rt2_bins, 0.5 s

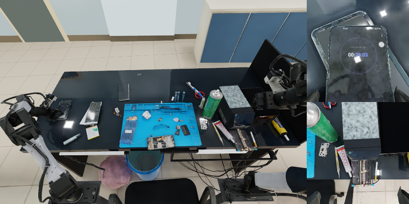R 275 -445 309, 49 -2 -87, 1 -100 2, 92. L 477 673 12, 55 -29 -78, -41 -91 5, 86. Camera -126 17 821, 64 1 -77, -1 -100 -2

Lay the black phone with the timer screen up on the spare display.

0 128 128 128 128 128 128 0 128 127 119 129 127 129 13
